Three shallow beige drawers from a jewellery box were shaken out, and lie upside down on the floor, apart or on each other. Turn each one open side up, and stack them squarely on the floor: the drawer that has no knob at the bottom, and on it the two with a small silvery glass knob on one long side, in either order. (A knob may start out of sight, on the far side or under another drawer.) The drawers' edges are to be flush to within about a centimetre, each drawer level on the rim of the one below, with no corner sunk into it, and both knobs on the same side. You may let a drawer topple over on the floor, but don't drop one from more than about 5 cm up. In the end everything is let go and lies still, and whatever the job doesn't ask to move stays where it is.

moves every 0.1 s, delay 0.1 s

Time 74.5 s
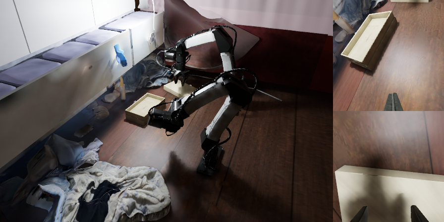C534 R521695608497600492425503566050 L498686499484548586591540495000

R522497529506498500500
R522499528506498499500
R527501532506499498500
R523499527506499499500
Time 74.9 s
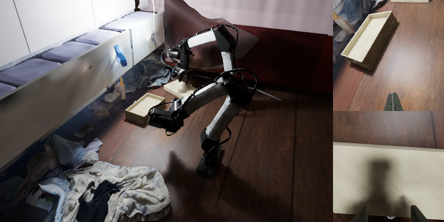C534 R528697618498600495428502569050 L498686499484548586591540495000

R521499524506499499500
R518499520505498498500
R517499519505499498500
R516499518505499498500
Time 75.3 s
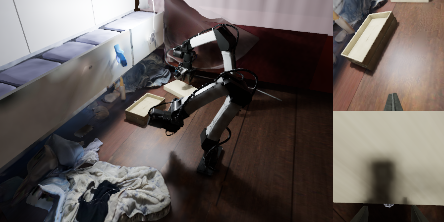C534 R532699625499600498429501571050 L498686499484548586591540495000

R514500514504499498500
R511499509503498498500
R511500506502498498500
R512501504501498497500
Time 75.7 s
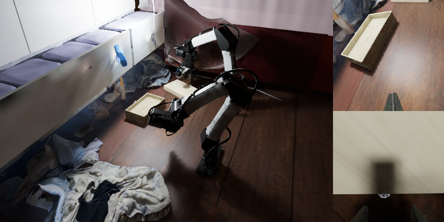C534 R535700630498600500431499573050 L498686499484548586591540495000

R513502503500499497500
R512502502500499497500
R513504502499499496500
R511504500499498496500
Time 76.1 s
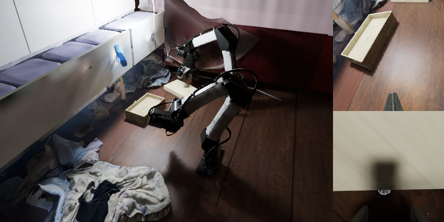C534 R537701631499600500432499574050 L498686499484548586591540495000

R509502500500498497500
R508502498500498497500
R507502498500497497500
R506501498500497497500
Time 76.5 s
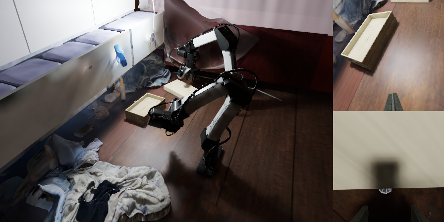C534 R538702631499600500433500574050 L498686499484548586591540495000

R506500499500498497500
R506500498500498497500
R506500498500498497500
R506500498500498497500
R506500498500498497500
R506500498500498497500
R506500498499498497500
R506500498499498497500
R505500497
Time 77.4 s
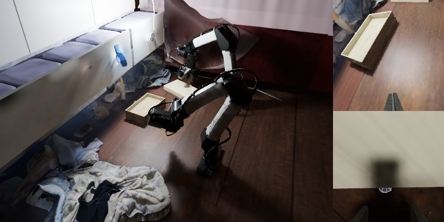C534 R538702632500600501432500573050 L498686499484548586591540495000

R505500497
R504500497
R504500496
R504509496
R505516496
R504522497
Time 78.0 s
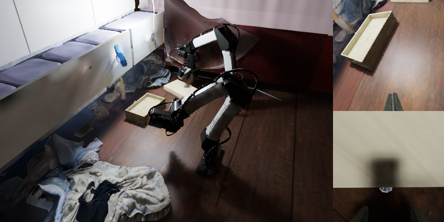C534 R539703631501600500431500573050 L498686499484548586591540495000

R501521500
R498515502
R498512503
R498511502
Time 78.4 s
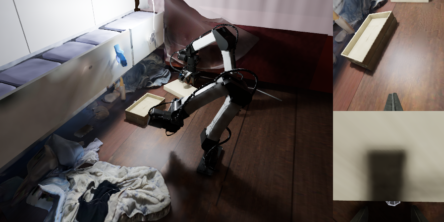C534 R540708630502600499431502573050 L498686499484548586591540495000

R499513501
R500514501
R499513501
R499512501
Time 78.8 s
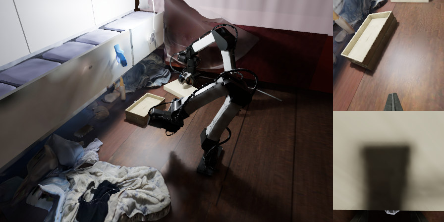C534 R540711630502600500431502573050 L498686499484548586591540495000

R499509501
R500507501
R500505501
R500504500
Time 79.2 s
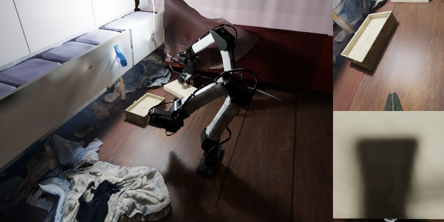C534 R540712631502600500431501573050 L498686499484548586591540495000

R500504500
R500504500
R500504499
R500504499
R500504500
R500504499
R500504499
R500504499
R500504499
R500504499499500500460
R500503499499500500460
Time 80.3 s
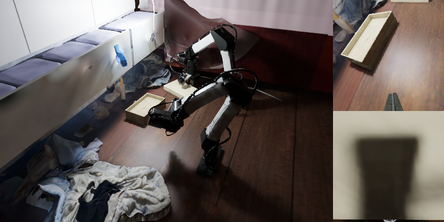C534 R540713631502600500431501573033 L498686499484548586591540495000

R500502499499500500468
R501502499499500500482
R500502499499500500482
R500502499499500500482
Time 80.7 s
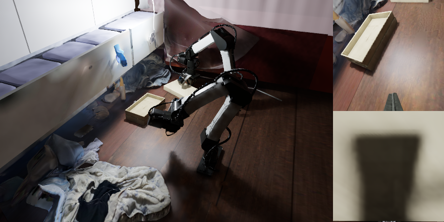C534 R540713631502600500431501573019 L498686499484548586591540495000

R506486493497500497490
R512471488494501495490
R512452486495504495490
R510435486497507497490
R508434476500515500490
R510438464502522501490
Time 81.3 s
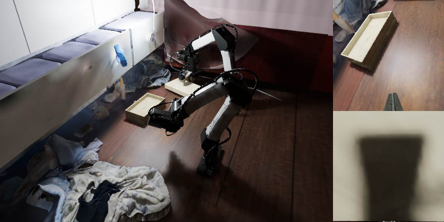C534 R542702629506600497435506575019 L498686499484548586591540495000

R512456451501526500490
R512471445500528500490
R513484453499525499490
R511489456500526500490
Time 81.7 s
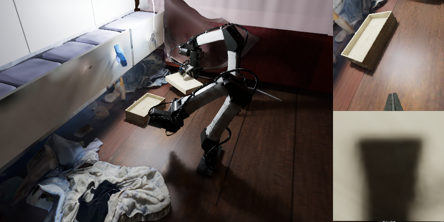C534 R545693615505600498450504587019 L498686499484548586591540495000

R507489457501526502490
R505489458502525503490
R503488457502525503490
R503489457502526503490
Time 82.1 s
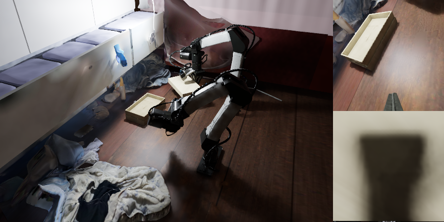C534 R546692602505600499467503594019 L498686499484548586591540495000

R505491457501525503490
R506491456501526503490
R505490456501526503490
R504490458500525503490
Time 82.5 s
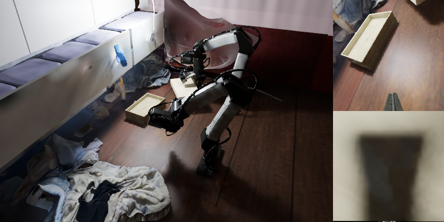C534 R547692590505600500481501598019 L498686499484548586591540495000

R503491458500526503490
R503492457500527503490
R502492461500525503490
R501492460499525504490
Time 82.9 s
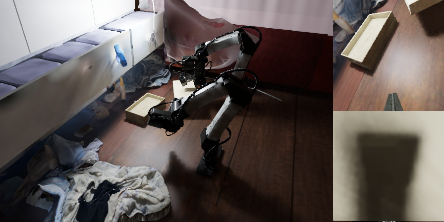C534 R547692574504600501499499600019 L498686499484548586591540495000

R501492460499527504490
R500492461499525504490
R495492459498526505490
R490492458497527506490
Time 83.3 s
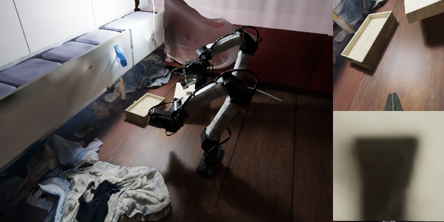C534 R549692564504600502514498599019 L498686499484548586591540495000

R486492461496525507490
R480501463495523509490
R477511465495520510490
R478512471495516509490
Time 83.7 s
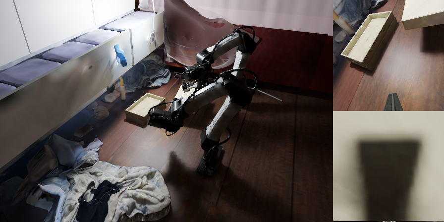C534 R547694552502600500533499595019 L498686499484548586591540495000

R484523481496511507490
R489531490497508506490
R492532494497505505490
R498530497499503502490
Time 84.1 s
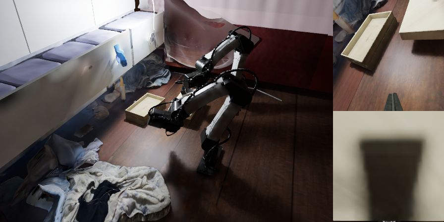C534 R547703549500600500539500592019 L498686499484548586591540495000

R500524498500502501490
R500516498500502501490
R497508497
R494501495498502503490
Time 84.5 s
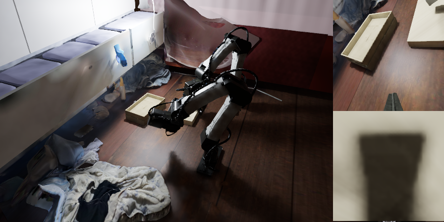C534 R549712550503600501539498592019 L498686499484548586591540495000

R496499496499502502532
R497498496499502502532
R498485497499502502526
R498473497
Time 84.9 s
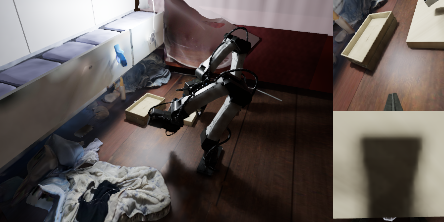C534 R548712550502600500539499592049 L498686499484548586591540495000

R498466497
R497462497499502502500
R500470498
R503480499
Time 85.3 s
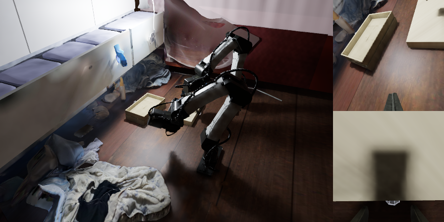C534 R546705549501600500539500592050 L498686499484548586591540495000

R504486500
R502487499
R500487498499502502500
R499487497499502502500
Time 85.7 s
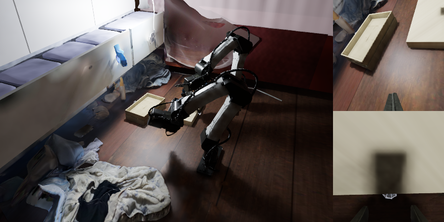C534 R548705549503600501539498592050 L498686499484548586591540495000

R499487497499502502500
R499487497499502502500
R498487497499502503500
R498487497499502503500
R498488497499502503500
R499490498499502502500
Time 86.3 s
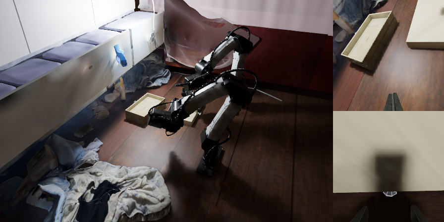C534 R548704549503600501539498592050 L498686499484548586591540495000

R499491498
R498491498
R498491498
R498491498
R498491498
R498491498
R498492498
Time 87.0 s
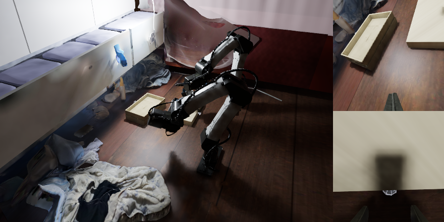C534 R548704549503600501540499592050 L498686499484548586591540495000

R499495499
R501498499
hold
hold
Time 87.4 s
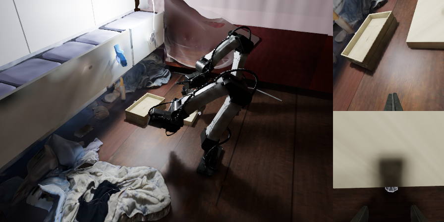C534 R547702549501600500541500591050 L498686499484548586591540495000

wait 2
R502495506500499499500 L503505502495499494500
R505490512501499497500 L506509504491497487500
R504486517500498497500 L509513506487496481500
R502486519498497497500 L509514508485495477500
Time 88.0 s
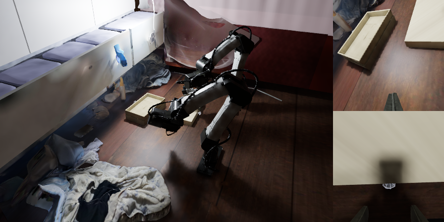C534 R548700550502600500542499591050 L499687500486552585593536494000

R501488521493495497500 L509516507483493475500
R502489521489493496500 L510517506482492474500
R501491523485492496500 L511517506481491474500
R501492523482490497500 L511517505481491474500
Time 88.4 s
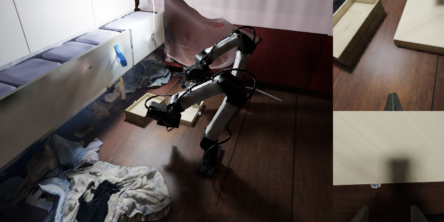C534 R547696558504600495544503590050 L502690504497564577599514492000

R501494524481490498460 L511517507481491475500
R500494524480489498460 L511516507482492475500
R499496524480489499469 L511515509482492476500
R499499524480488498490 L511514510482493476500
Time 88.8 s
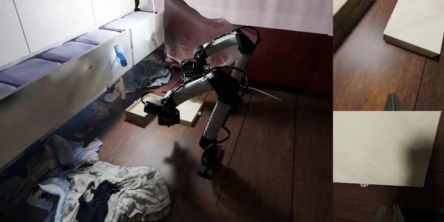C534 R546694569505598480544516589006 L505695508511574567599489496000

R500506523480488497500 L512514511483493476500
R500507522479489497500 L513514511483493476500
R499509520479490498500 L514513511483494476500
R498509519479491499500 L514512512483494476500
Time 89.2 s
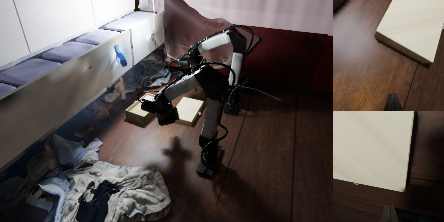C534 R545695580510592463541530586000 L508699514529578556593463504000

R498512516478491499500 L514512512483495476500
R498513514478492499500 L515513512483495476500
R498516510478493499500 L516512512482495475500
R498518506478494499500 L517511513483495475500
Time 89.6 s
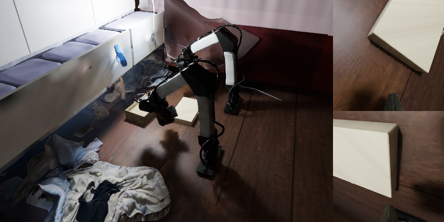C534 R543698587513586451539541582000 L510703519542577548584447512000

R497519501480494499500 L516509512485496477500
R497517498483495500500 L515507509487496481500
R497514496485496501500 L513504507490497484500
R498511496487498501500 L512502505491497487500
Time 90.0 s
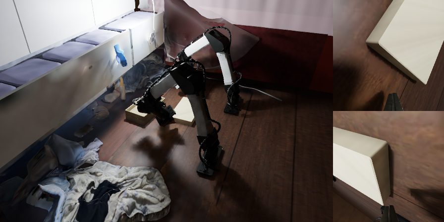C534 R541704590516579441536551578000 L511707523554574541573435522000

R500508496489499500500 L511501502493498489500
R503509494490500499500 L511502502494499492500
R504510492491500498500 L510503502495500494500
R504512492492500497500 L509504504495501495500
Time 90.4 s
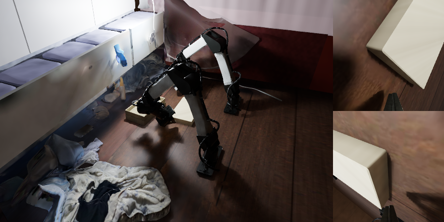C534 R540706590516577438534555576000 L512708525557572539568432526000

R505514492492499496500 L508505505496501496500
R504514492492499497500 L507506504496501496500
R504512493493499498500 L506505502497500496500
R503509494494500499500 L505503502497500497500
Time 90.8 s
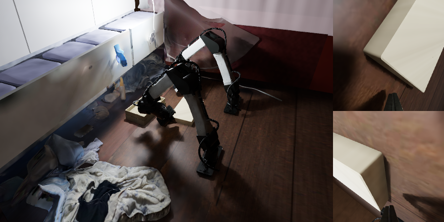C534 R540708590518575436536555575000 L513709526559572537567431527000

R503508494494500499500 L504502502498500498500
R503508494494500499500 L504501502
R503508494494500499500 L504501502
R503508494494500499500 L504501502
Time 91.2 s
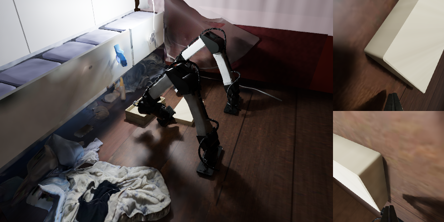C534 R540708590518575436536555575000 L513710526559572537567431527000

R503508494494500499500 L504501502
R503506494495500499500 L504501502
R503504495496500500500 L503501501
R503501496 L502501500
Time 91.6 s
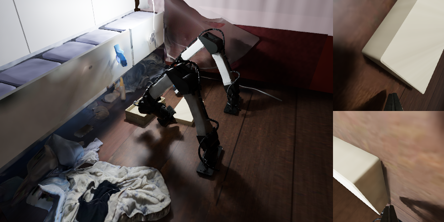C534 R540710589519573434536557574000 L514710526560572536567431527000

R503501497
R503501497
R503501498
R503501498
R503501498
R503501498
R503501498
R503501498
R503501498
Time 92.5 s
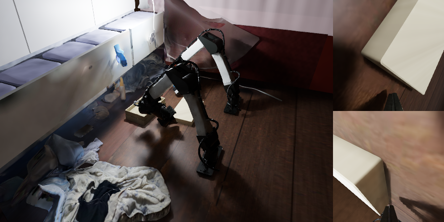C534 R540710589518572433536558573000 L514710527560571536566430528000

hold
hold
hold
hold
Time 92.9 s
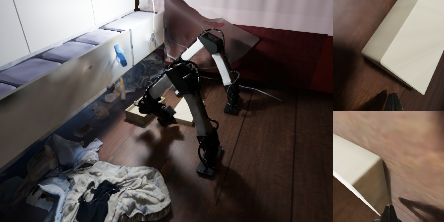C534 R541710588519571433536559572000 L514710527560571536566430528000

R498501498 L503501505
R497503495 L505502509
R497503495 L505502509
R496502493 L503501511
R495501490 L500501511
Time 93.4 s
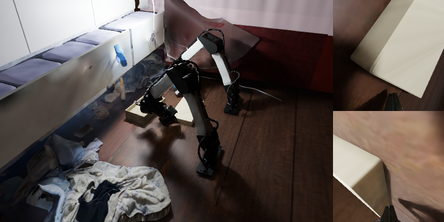C534 R541711588518571432536559572000 L516710528562571534565429529000

R494501489 L499501513
R495500491 L498502511502500502500
R494498492500502499500 L497501512504499502500
R495497492499503499500 L496499512505499502500
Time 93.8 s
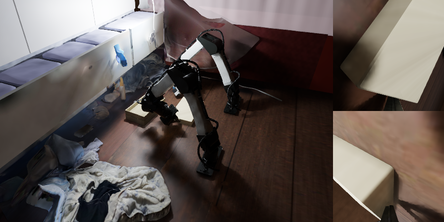C534 R540711585519571432534560572000 L517710530562570534564429529000

R495496492498503499500 L497498513507499502500
R495496492498502500500 L497498513507500502500
R495496492498502500500 L497498513507500502500
R495496492 L497498513507500502500
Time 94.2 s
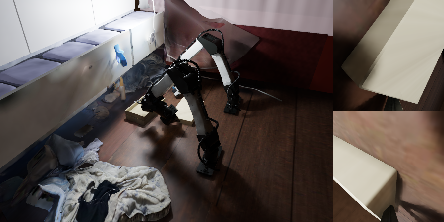C534 R540711585519571432535560572000 L517710530562570534564429530000

R495496492498502500500 L497498513507500502500
R495496492498502500500 L497498513507500502500
R495496492498502500500 L497498513507500502500
R495496493 L497498512507500502500
R495496493 L497498512507500502500
R495496493 L497498511506500502500
R495497493 L497498511506500502500
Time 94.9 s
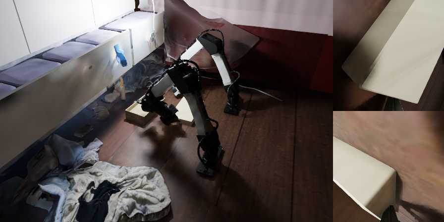C534 R540711585519571432536559572000 L517710530562570534564429530000

R495496493 L497498511506500502500
R495496493 L497498511506500502500
R495496493 L497498511506500502500
R495497493 L497498511506500502500
R495496493 L497498511506500502500
R495496493 L497498511506500502500
R495496493 L497498511506500502500
R496477489496502500500 L500481509505500501500
R497458486493503499500 L502465507503500499500
R493450487495501507500 L497455509507502506500
R489443489497499516500 L495448510512504512500
